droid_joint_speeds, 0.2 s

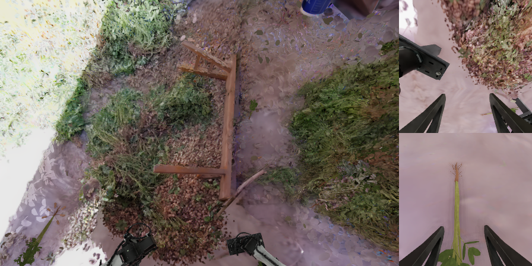R joints -146 136 19 46 42 61, -242 -391 3, -58 41 -70, 56 83 3, 70. L joints -67 69 55 -77 0 -102, 68 201 258, -1 1 -100, 57 -82 -1, 75. Camera 70 -101 1520, 44 -8 -89, -18 -98 0

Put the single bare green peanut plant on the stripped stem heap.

[0.00, 0.18, 0.05, 0.13, 0.00, -0.01, 0.26, 0.00, 0.00, 0.00, 0.00, 0.00, 0.00, 0.20]
